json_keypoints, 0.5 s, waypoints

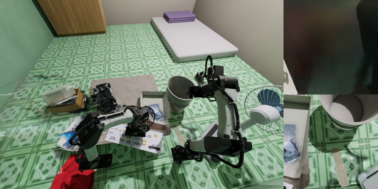R 276 -355 313, 47 2 -88, -2 -100 -3, 94. L 171 58 58, -1 11 -99, -99 16 3, 76. Camera -117 8 849, 62 -4 -79, -8 -100 -1
{"right": {"points": [219.6, -357.3, 419.2, 276.5, -298.3, 314.6, 274.6, -412.2, 311.4]}, "left": {"points": [173.0, 45.0, 177.2, 124.1, 66.1, 59.5, 218.5, 50.3, 56.4]}}

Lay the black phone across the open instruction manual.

{"right": {"points": [219.6, -357.3, 419.2, 276.4, -298.2, 314.7, 274.6, -412.2, 311.5]}, "left": {"points": [170.6, 41.4, 170.8, 149.5, 68.5, 52.5, 202.4, 51.9, 52.2]}}
